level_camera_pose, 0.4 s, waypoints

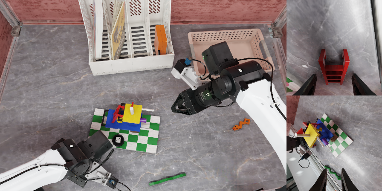R 97 654 264, -61 79 0, 69 53 50, 25. L -193 828 116, -7 100 5, -47 1 -88, 63. Camera 847, -1 91 42, 100 1 0
R524663316439579500569553550025 L452707279493600505453501412063

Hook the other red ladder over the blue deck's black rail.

R524663316439579500569553549025 L451708279493600504452500412065
